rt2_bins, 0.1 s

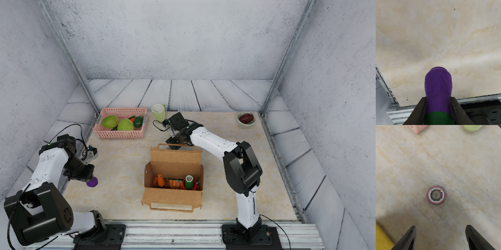R 390 8 139, 42 33 -84, 71 -70 8, 62. L 199 389 123, 4 0 -100, -18 -98 -1, 30. Camera -145 -56 875, 66 0 -75, 0 -100 1

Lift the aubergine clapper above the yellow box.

0 122 122 144 126 121 133 83 136 115 139 119 122 137 186
